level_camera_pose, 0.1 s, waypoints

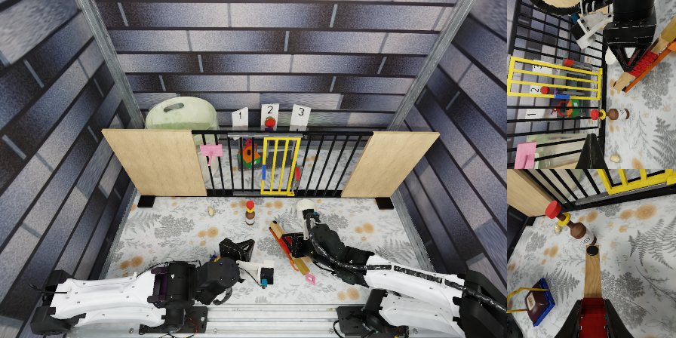R 122 770 348, -59 55 59, 80 52 30, 23. L -2 648 275, 55 36 75, 6 88 -47, 0. Camera 886, 1 77 64, 100 -1 0
R530693337441555559580552530023 L500662319555536575506588453000

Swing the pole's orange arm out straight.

R529676334421537549554581525000 L510658310565509575510598480000
